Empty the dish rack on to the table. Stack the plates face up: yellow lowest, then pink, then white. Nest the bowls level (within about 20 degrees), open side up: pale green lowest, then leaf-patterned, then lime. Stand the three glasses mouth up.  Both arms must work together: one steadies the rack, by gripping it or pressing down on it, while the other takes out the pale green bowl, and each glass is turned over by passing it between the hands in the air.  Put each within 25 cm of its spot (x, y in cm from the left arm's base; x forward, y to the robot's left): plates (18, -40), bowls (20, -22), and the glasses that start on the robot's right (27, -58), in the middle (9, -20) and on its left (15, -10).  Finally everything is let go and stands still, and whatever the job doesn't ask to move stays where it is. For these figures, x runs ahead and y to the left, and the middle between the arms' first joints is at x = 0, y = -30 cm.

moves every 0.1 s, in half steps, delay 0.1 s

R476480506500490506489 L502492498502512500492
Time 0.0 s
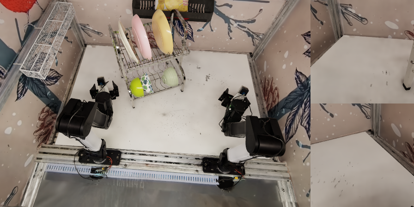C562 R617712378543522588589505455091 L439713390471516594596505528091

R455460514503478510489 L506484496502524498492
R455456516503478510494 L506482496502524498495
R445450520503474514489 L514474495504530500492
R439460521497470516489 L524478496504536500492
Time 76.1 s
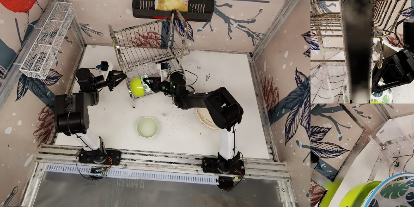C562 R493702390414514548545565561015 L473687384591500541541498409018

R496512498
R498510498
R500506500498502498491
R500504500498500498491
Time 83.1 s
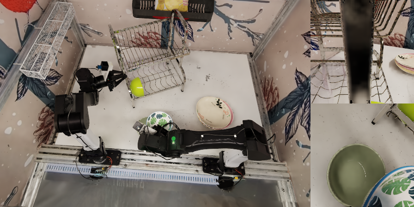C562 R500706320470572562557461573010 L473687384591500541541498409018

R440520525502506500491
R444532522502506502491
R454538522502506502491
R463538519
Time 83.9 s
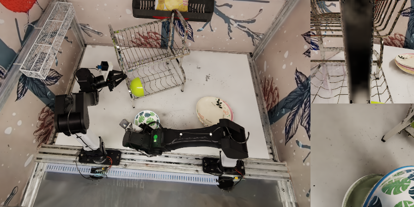C562 R485711324468570564561463570010 L473687384591500541541498409018

R507558508499502492491
R509550507499502492491
R509546507500502494491
R508546505500502494491
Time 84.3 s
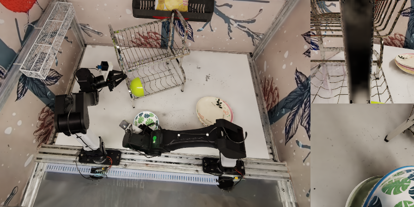C562 R485714324468570564561463570010 L473687384591500541541498409018

R510550505499502492491
R510546505499502492491
R510544505499502492491
R510542505499502492491
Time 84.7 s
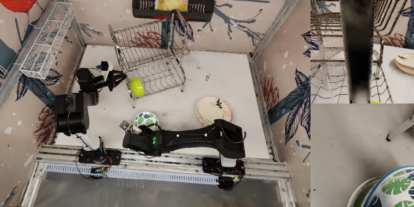C562 R485716324468570564561463570010 L473687384591500541541498409018

R510540505499502492491
R512540505499502492491
R514538505499502490491
R512536505499502490491
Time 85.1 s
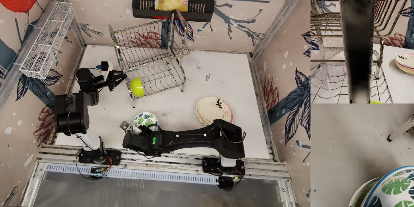C562 R485717324468570564561463570010 L473687384591500541541498409018

R512536505499502492491
R512536505499502492491
R512530505499502492491
R508518503
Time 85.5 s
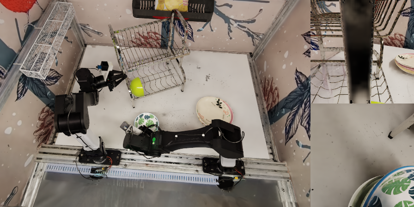C562 R486721324470571564560462570010 L473687384591500541541498409018

R502506502
hold
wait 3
R502500500500500500514
R502500500500500500511
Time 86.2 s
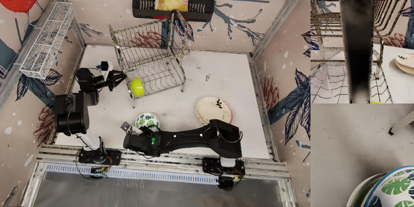C562 R486722325471571564560461570011 L473687384591500541541498409018

R500500500498500500509
R502502496
R502502496
R502502496
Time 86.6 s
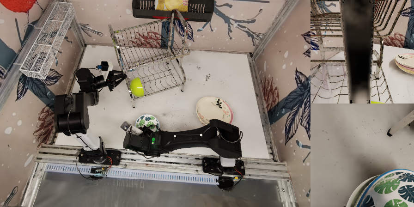C562 R486721325471570565561461569021 L473687384591500541541498409018

R508494493
R511486487
R518474477
R521462466
R524454472494502506509
R520452478489504513509
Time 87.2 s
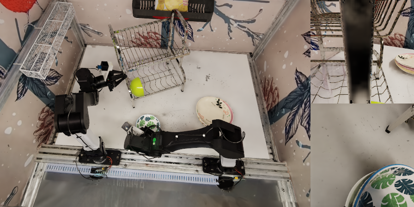C562 R488718323472571564561462569024 L473687384591500541541498409018

R520458496483508519514
R521470506478510524509
R517480515472510526514
R512482521468510533510
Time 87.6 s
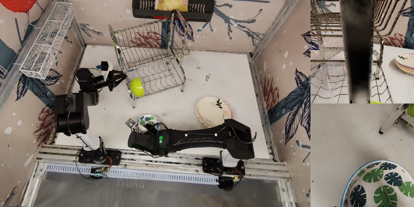C562 R492712325469572562569472567042 L473687384591500541541498409018

R502480526465510541514
R496478528462508547509
R491476533462508549505
R485474535462508551500
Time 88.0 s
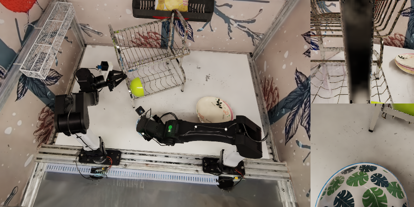C562 R496710333463575555579494562055 L473687384591500541541498409018

R481474536462506553500
R481474536462506555500
R481472538462506555500
R479466540464504557500
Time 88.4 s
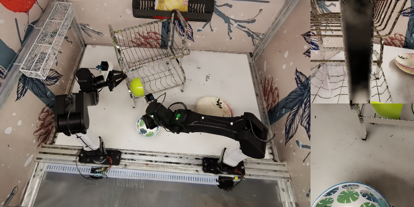C562 R498710342454575548583517553055 L473687384591500541541498409018

R477462542464504559500
R477462544466504559500
R475462544466504559500
R473464544468502559500
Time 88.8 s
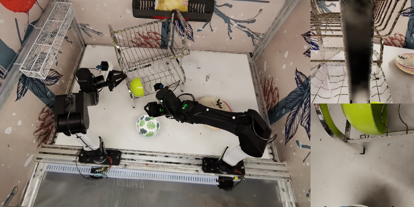C562 R501707355441569541581547536055 L473687384591500541541498409018

R473470544466502557500
R473480544466502555500
R473480544466502555500
R472474546468502555500
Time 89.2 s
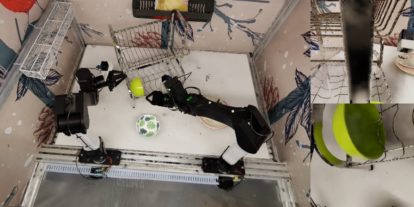C562 R502706365430561538570569519055 L473687384591500541541498409018

R472470546470502556500
R470466548472504556500
R466460551474504556500
R464456551476504556500
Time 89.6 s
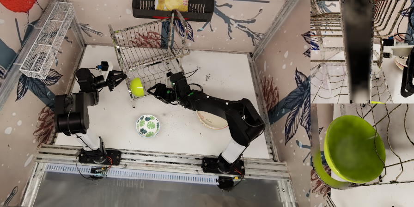C562 R502708373423553535557582501055 L473687384591500541541498409018

R465452535485498545500
R464450533489498543500
R464450529493498539500
R464456531493498537500
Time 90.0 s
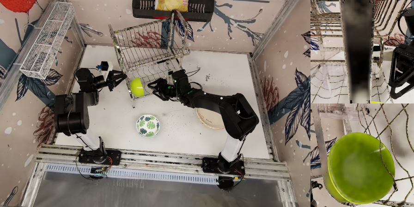C562 R500708380417543535540590485055 L473687384591500541541498409018

R472462522496496530500
R473464518500494526500
R473464516502494524500
R471466518502494524500
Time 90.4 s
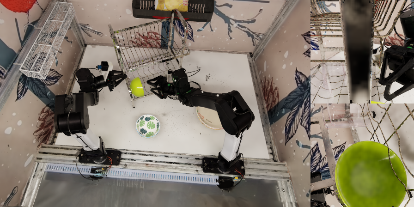C562 R499708384415538536531592478055 L473687384591500541541498409018

R473468518502494524500
R475470518502494522500
R477468516502494522500
R479466510505494518500
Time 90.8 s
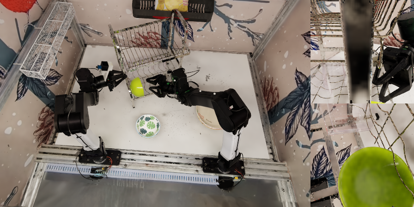C562 R497708387413534537525593473055 L473687384591500541541498409018

R480466506507492515500
R482468501509490511500
R482470499511490511500
R482472499511490509500
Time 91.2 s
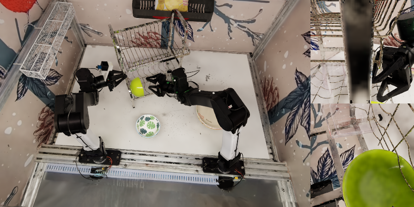C562 R497707388413532537522593472055 L473687384591500541541498409018

R484472499511490509500
R486478499509490507500
R490484497506492506500
R494492498504496502500
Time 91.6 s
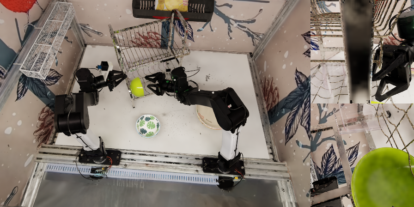C562 R495704388410527535519595476055 L473687384591500541541498409018

hold
hold
hold
hold
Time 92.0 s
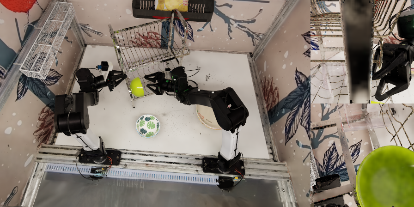C562 R495704388410526534519595477055 L473687384591500541541498409018

R483504511500496500500
R464506523498490500500
R452512526498492500500
R449520518496494498500
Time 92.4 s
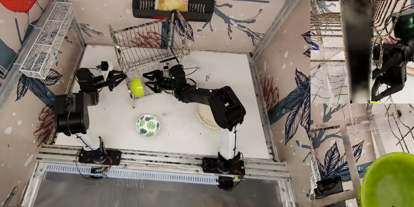C562 R491703391409524533518596479055 L473687384591500541541498409018

R452528506494496496500
R452528502492498497500
R460526501492500497496
R470522504492502497500
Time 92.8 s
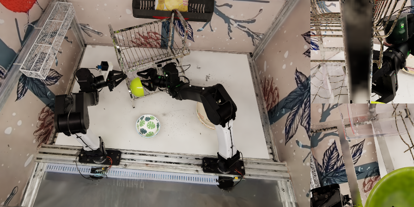C562 R483705394408524530518596480054 L473687384591500541541498409018

R480520506492504497486
R484520505492504497488
R488518501492504497482
R492518499492504497487
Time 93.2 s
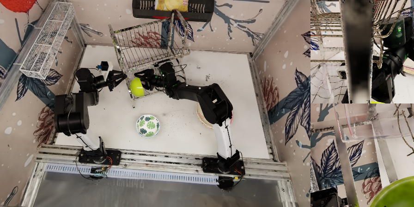C562 R480706395408524530518596481035 L473687384591500541541498409018

R496516496492504497480
R496514498492504497486
R498514498494504496493
R498510498494504496500
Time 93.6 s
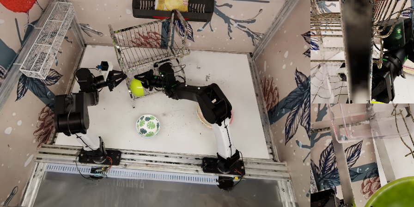C562 R480707395408525530519596479015 L473687384591500541541498409018

R498508498494504498500
R498506500
R500504500498502498491
R502502500500500498491
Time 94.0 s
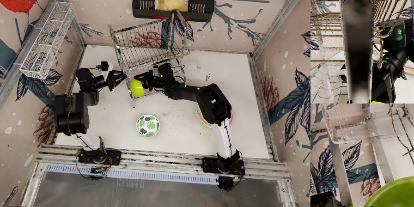C562 R479708395408526531519595477012 L473687384591500541541498409018

R500502500500500498495
hold
hold
hold
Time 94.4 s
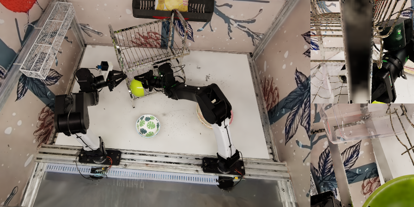C562 R479708395408526530519595476011 L473687384591500541541498409018

R506496502499500512490
R510490503494500525490
R514488505489500537490
R516488503487500545490
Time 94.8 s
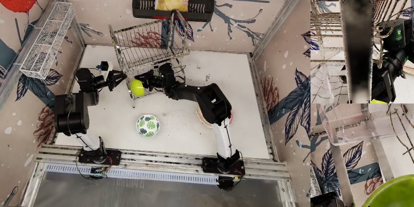C562 R480707395407521530512595472011 L473687384591500541541498409018

R514486501490500547490
R514488499489498545490
R508486495493498537490
R503482492496498528490
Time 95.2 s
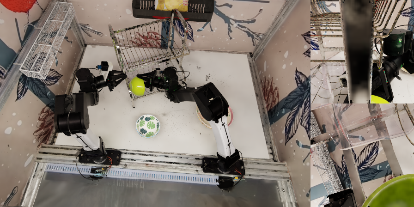C562 R483707398405505530493593464011 L473687384591500541541498409018

R497472486499498518490
R495464484503498514491
R497456486506498506491
R499448488508498499491
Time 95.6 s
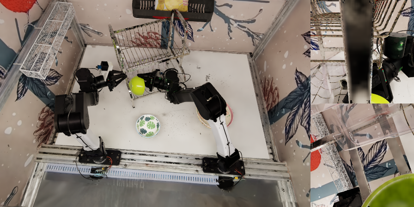C562 R483706397405500531488592462010 L473687384591500541541498409018

R501450488508498499491
R501450488508498499491
R501450490510498501491
R501450490512498503491
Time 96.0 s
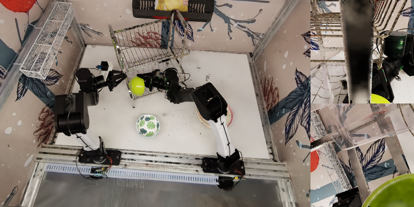C562 R482706397405503530490591460010 L473687384591500541541498409018

R503448490512498505491
R503448490512498505491
R503452492512498505491
R504468494508498503491
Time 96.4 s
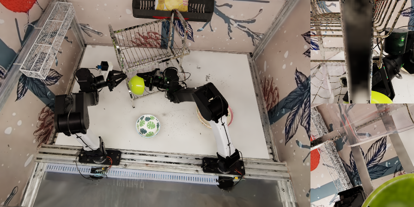C562 R482701397405501530489592463010 L473687384591500541541498409018

R502490496
R500508496
R500510498
R500508498
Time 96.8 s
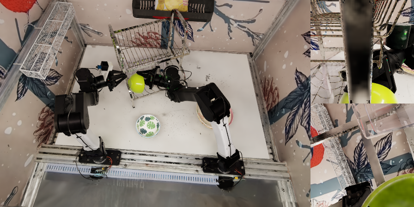C562 R483699396405500530489593465010 L473687384591500541541498409018

R500504500
R500504500
R500504502
R500504502
R500506502
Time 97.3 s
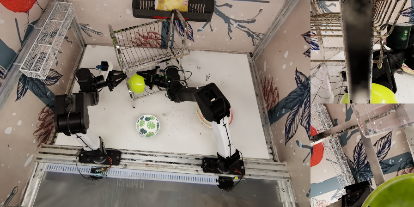C562 R482699396404500529489593465010 L473687384591500541541498409018

R500506502
R500506502
R504494502
R506484502
R513464493
R523446484500500496491
R530436474505500490491
R532430467513498485491
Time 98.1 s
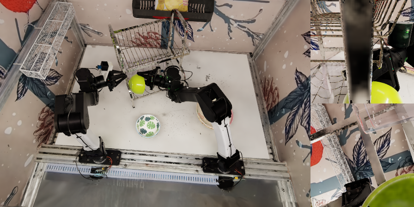C562 R484696393404501529491593464010 L473687384591500541541498409018

R533444463516496477491
R533470461518496469491
R535496459515496465491
R535510455515494463491
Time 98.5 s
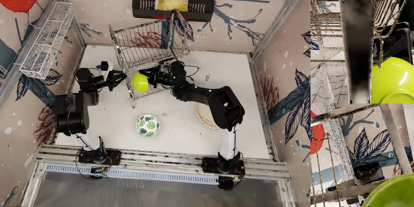C562 R488686387404507527500597475010 L473687384591500541541498409018

R532518453515494461491
R530520453517494461491
R528522452519494460491
R528526452519494462491
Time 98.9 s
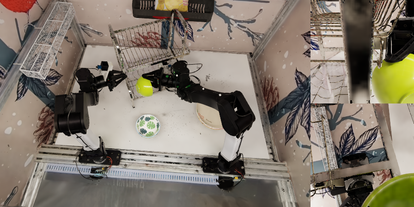C562 R492686380405520526517598485010 L473687384591500541541498409018

R524532450519496460491
R520534448519496460491
R516534449519494460491
R516532453521494458491
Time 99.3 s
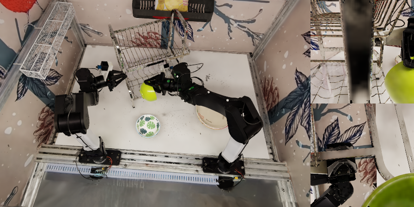C562 R494689373409532525532595497010 L473687384591500541541498409018

R519532454523496456491
R519534454523496454491
R519532456524496452491
R521534458526494450491
